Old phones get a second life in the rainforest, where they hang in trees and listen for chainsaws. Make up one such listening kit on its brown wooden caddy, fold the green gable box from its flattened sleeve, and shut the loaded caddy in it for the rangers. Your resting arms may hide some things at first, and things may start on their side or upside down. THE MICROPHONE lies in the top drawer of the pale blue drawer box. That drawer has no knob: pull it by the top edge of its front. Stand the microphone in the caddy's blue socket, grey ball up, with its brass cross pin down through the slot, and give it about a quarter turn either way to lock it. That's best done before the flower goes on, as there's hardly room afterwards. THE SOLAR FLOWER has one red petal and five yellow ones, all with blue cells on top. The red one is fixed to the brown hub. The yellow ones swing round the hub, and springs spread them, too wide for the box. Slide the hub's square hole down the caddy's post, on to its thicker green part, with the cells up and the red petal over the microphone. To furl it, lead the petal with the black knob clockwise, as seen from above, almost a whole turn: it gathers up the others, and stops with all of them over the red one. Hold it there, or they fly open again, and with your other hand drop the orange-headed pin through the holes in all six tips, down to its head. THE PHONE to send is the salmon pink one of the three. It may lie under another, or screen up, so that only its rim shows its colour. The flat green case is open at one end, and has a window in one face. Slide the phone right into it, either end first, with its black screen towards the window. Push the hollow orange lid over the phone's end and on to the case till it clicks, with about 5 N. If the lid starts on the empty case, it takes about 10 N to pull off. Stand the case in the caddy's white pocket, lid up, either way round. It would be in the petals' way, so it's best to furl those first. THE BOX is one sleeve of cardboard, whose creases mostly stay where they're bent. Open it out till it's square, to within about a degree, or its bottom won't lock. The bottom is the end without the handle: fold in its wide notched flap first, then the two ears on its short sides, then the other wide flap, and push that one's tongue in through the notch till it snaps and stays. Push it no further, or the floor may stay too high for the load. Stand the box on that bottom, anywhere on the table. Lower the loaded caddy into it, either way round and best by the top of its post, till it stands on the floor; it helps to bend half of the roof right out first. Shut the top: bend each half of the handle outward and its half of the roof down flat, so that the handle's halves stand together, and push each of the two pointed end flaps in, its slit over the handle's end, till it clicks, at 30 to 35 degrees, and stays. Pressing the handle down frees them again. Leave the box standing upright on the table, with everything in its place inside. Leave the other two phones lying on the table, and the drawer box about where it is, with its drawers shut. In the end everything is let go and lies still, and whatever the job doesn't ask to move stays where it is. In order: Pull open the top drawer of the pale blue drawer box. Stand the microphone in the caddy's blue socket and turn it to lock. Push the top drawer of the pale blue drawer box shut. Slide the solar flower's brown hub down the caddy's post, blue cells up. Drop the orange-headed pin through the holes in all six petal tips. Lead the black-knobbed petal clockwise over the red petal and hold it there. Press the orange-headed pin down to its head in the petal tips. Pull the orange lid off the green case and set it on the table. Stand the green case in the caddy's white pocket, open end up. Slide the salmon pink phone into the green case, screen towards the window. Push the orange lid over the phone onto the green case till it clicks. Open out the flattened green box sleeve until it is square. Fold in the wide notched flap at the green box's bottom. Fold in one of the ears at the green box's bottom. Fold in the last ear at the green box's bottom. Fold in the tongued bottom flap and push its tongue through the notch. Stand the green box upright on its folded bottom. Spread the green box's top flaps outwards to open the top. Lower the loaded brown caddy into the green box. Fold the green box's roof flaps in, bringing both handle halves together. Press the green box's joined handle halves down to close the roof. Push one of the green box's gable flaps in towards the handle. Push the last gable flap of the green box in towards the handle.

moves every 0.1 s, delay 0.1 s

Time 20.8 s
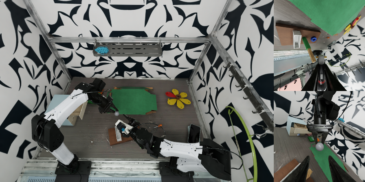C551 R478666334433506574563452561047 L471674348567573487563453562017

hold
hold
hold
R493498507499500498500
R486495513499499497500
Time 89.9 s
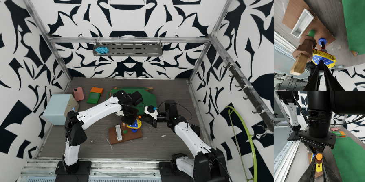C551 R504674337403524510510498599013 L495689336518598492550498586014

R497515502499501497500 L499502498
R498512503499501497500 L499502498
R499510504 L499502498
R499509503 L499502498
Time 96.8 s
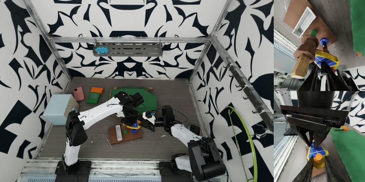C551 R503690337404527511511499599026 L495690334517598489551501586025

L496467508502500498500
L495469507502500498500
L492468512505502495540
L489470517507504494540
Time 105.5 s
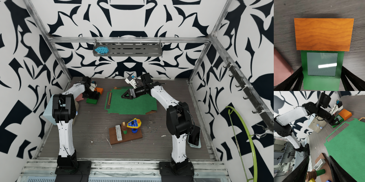C551 R478673375408539495527572564049 L410726410504596528599501483086

L500500505
L500500504
L500501503
L500501502
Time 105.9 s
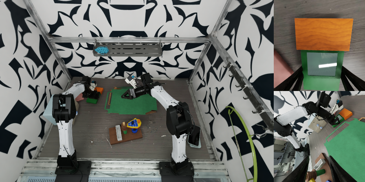C551 R478673375408539495527572564049 L410726411505596529599500483086

L502487501
L504472500
L508455491504502499490
L511442482507503500490
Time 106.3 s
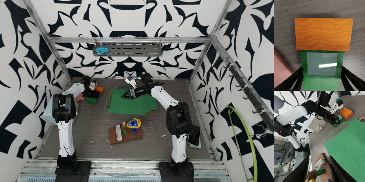C551 R478673375408539495527572564049 L410724412506595530599499483086

L519432469511505500490
L525422467516507500490
L523436479516506500490
L528443481517507499490
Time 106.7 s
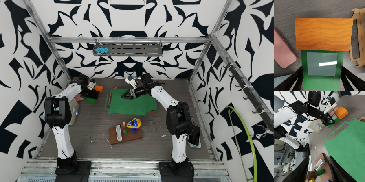C551 R478673375408539495527572564049 L414710403508593535598499480086

L530451478518507499490
L532457469516508500490
L533453470518508499490
L531451478519507499490
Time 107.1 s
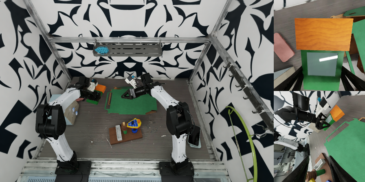C551 R478673375408539495527572564049 L423700394513588545596500472086

L529458477519506499490
L529465474518505499490
L528470472518504499490
L527474472518504498490
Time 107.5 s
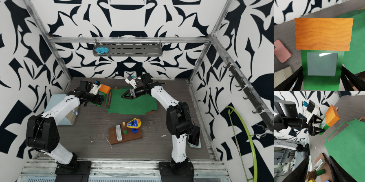C551 R478673375408539495527572564049 L433692385520581555593503463086

L527475474520503498490
L526477475520503497490
L529481477521503497490
L530483480521503496490
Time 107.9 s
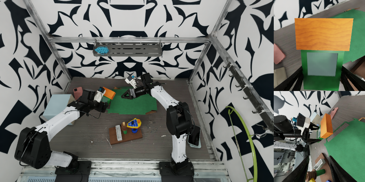C551 R478673375408539495527572564049 L443691373527574562589506455086

L528485483521502496490
L518483492518500496490
L515481498517498496490
L514480501516498495490
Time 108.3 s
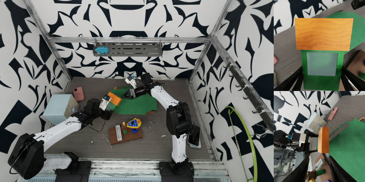C551 R478673375408539495527572564049 L452693365533567567585510448086

L513483500515497495490
L513485498513498496490
L510484499512497496490
L507483501511497496490
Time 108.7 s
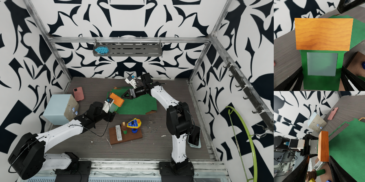C551 R478673375408539495527572564049 L457694364535562570584512447086

L505485501510497496490
L505487500509497496490
L505489499508497497490
L505489499508498497490
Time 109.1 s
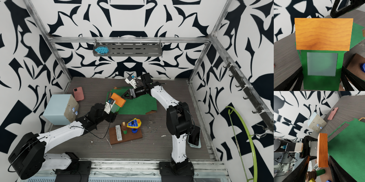C551 R478673375408539495527572564049 L460693363537558573584513447086

L502489501507497497490
L499490502506497497490
L498491502505496498490
L498491501505496498490
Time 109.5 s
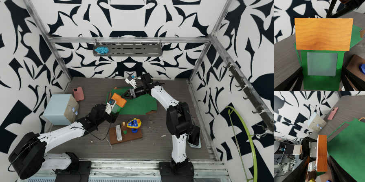C551 R478673375408539495527572564049 L462693363538556574583514446086

L498492501505497498490
L498491501505497498490
L498491501504497498490
L498490501504498498490
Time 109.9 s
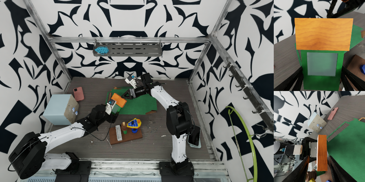C551 R478673375408539495527572564049 L461693363537555575584515448086

L499491501503499498490
L499493501
L500497500
hold
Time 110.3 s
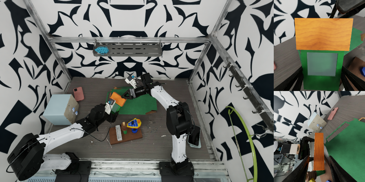C551 R478673375408539495527572564049 L461691363537552577585515450086

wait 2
R491502500501503501500
R483504500502505503500
R476506501503504503500
R472505504504503502500
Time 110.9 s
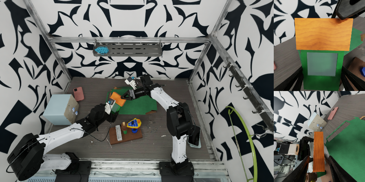C551 R476675374408538496528573563049 L461690363537552577585515450086

R478502508504503501500
R484506510503504500500
R491509510501504499500
R493511508501503499500
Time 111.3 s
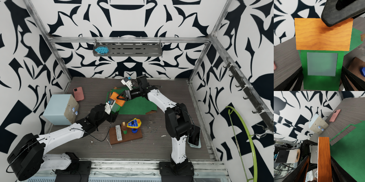C551 R470673373407536498526571565049 L461690363537552577585515450086

R495513506500502498492
R495513505500502498492
R495513505500501498484
R495513505500501498484
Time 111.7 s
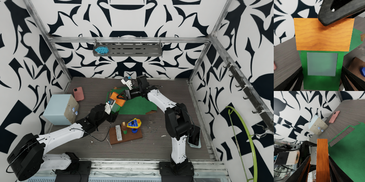C551 R470673374407536500527571565039 L461690363537551577585515450086

R495512503499501498484
R495510501499500499484 L500502500
R497507500499500499484
R498505500499500500492
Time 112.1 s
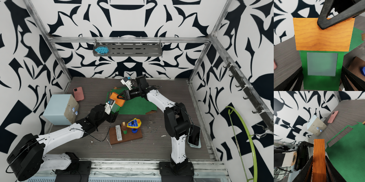C551 R469675375407537501528570565026 L460691363536552577586515450086

R499504500499500500492 L502498501
R499503500499500500492 L502498501
R500503500 L503497501
R502500502 L503497501
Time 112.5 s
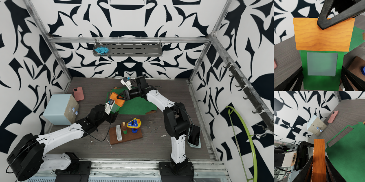C551 R469676375407537500528570565026 L460691363535553577586515451086

R504497504 L503497501
R505495506 L503497501
R507492507 L503497502
R510487511 L503497502
R514483514 L503497501
R515480516 L502499500
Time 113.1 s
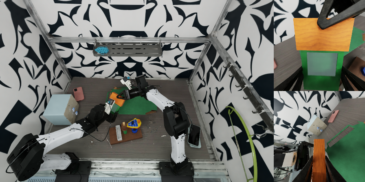C551 R469675376407537499528572564026 L460691364535552578586514451086

R517479517 L502501499
R516482515 L501505497498501502490
R516487514503502500490 L500508496497502504490
R515489513503503500490 L499510495496501504490
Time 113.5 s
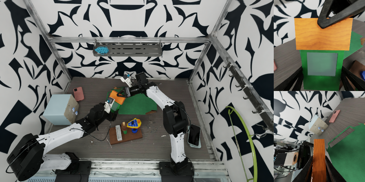C551 R469672377407537496526573563026 L461688365537548580587513452086

R514488513504503500490 L498509496497501504490
R512487514504503501490 L498508497497500502490
R512485515505503501490 L497506498498499502490
R510485514505503501490 L497505498
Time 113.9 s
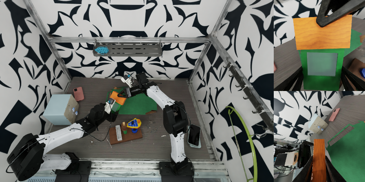C551 R471672377408538495527574562026 L462689364538549578585515450086

R509487513506504501490 L496507498497498501490
R507490513505504501490 L495510497497498501490
R507492512505504501490 L495510497496498501490
R506491511505503501490 L495510497496498501490
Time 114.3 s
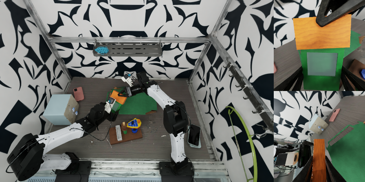C551 R471671377408538494526574562026 L462688365538548579585516449086

R506492511505503501490 L494510497496498501490
R505492511505503501490 L494511496496498501490
R505492511505503501490 L494511496496498501490
R505492511505503501490 L494511496496498501490
R505492511505503501490 L494511496496498501490
R505492511505503501490 L494511496496498501490
R505492511505503501490 L494511496496498501490
R505492511505503501490 L494511496496498501490
R505492511505503501490 L494511496496498501490
R505492511505503501490 L494511496496498501490
R506492510505504502490 L495511496496497500490
R506492510506506504490 L495511496495496499490
R506492510506507505490 L496511495495495498490
R507491510507508505490 L497511495495494497490
R507486510509509505490 L497507496496494495490
R507484511510510506490 L497506497496493495490
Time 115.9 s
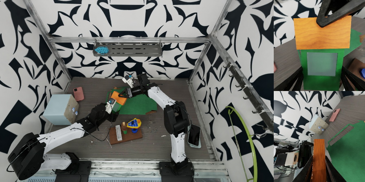C551 R472673377406535495525575561026 L463689364537550578585516450086

R508482513509509505490 L496506497496494495490
R507479516509508504490 L496505498496494494490
R507476517509507503490 L495504499497494495490
R509476517509507502490 L495505498496495495490
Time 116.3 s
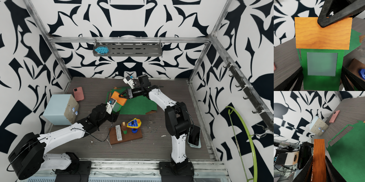C551 R472673376405532498524576561026 L463689364537550578586515450086

R509477517509506502490 L495505498497495496490
R509477516509506502490 L495505498497496497490
R509478515509506501490 L495506498497496498490
R508481514509505501490 L495508497496497499490
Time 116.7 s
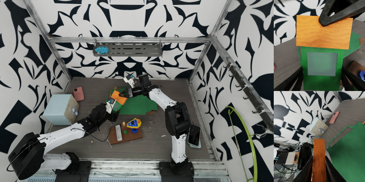C551 R472672377405532499525576560026 L463688364537549579587512452086

R508481513509505501490 L494509496496497499490
R508482513509505501490 L494509496496497499490
R508484512509505501490 L494511495495498500490
R508484512509505501490 L494511495496498500490
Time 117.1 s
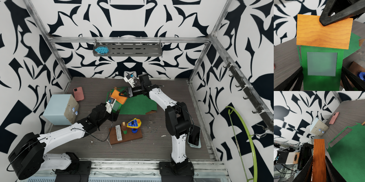C551 R472671378405531499525576560026 L463688364536548580588511453086

R508484512509505501490 L494511495496498500490
R508484512509505501490 L494511495496498500490
R508484512509505501490 L494511495496498500490
R508484511509505501490 L494511495496498500490
R508484511509505501490 L494511495496498501490
R508484511510504501490 L494511495496498501490
R508484511510504501490 L494511495496498501490
R508484511510504501490 L494511495496498501490
R500500500500500500490 L500500500500500500490
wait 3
R500499501501500499490 L499500499499500501490
R500499501501499498490 L498500499
R500499501502499497490 L498501499498501503490
R499501500502498497490 L497503498498502504490
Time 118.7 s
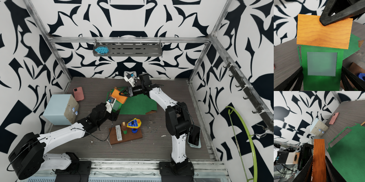C551 R473670378405532499525576560026 L464687365536547580588511454086

R499504499502498496490 L496505496497502505490
R497506496501497496490 L496504496497503504490
R490510485496495496490 L497496499
R488514479493493496490 L497491501502499498490
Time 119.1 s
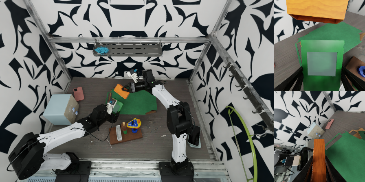C551 R477666386406533508530569566026 L463691362536556575585514449086

R488514478492493496490 L497489502504498497490
R489512479492493497490 L496488502504497496490
R489511479492493497490 L495488502504497496490
R488511479492493498490 L495489501504496495490
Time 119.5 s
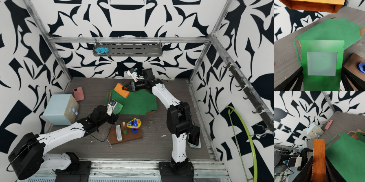C551 R478664386406534509531567567026 L462693360535559573584514448086

R488513479492494498490 L496488503505496495490
R488515478491494498490 L497486504505496495490
R488516477491494498490 L498484507506496495490
R487516477491493498490 L498483508506496494490
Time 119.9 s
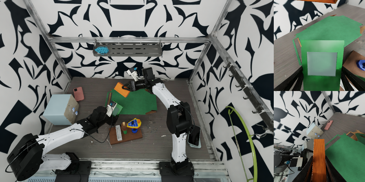C551 R478664387407535509531566568026 L461695359535560572584514447086

R487515477491493498490 L498482508506496494490
R487515476490493498490 L498482508506496494490
R489514480491494499490 L498484508506496495490
R490511482493494499490 L499488507505497496490
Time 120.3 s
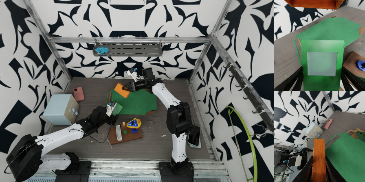C551 R478665385407536508532568566026 L461693359535558573584514448086

R492508486495495500490 L500493505503498497490
R496505491497497501490 L499496503
R499502496 L499498502
hold
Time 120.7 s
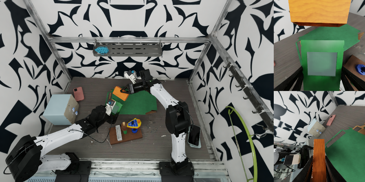C551 R475668381407537502530571564026 L462690360536555576586513450086

R500497501
R500495502
R500496502
R500497501
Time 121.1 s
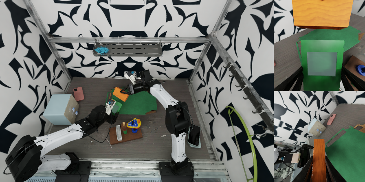C551 R475668381407537501529571564026 L461690361536554576586512451086

R500498501
R501498500
R501498500
R501498500
